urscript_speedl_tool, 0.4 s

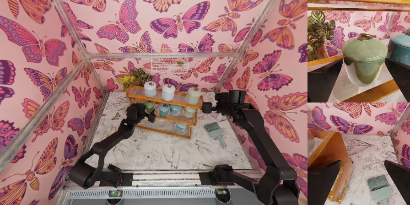R 360 522 405, -4 65 76, 100 1 5, 86. L -41 599 447, 52 24 82, 84 0 -54, 86. Camera 800, -1 77 63, 100 1 0

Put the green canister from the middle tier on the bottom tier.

speedl(in_tool([0.000, 0.000, 0.000, 0.00, 0.00, 0.00]), a=5) # right
rq_move(0) # right
speedl(in_tool([-0.001, -0.003, 0.009, 0.00, -0.01, 0.01]), a=5) # left
rq_move(88) # left
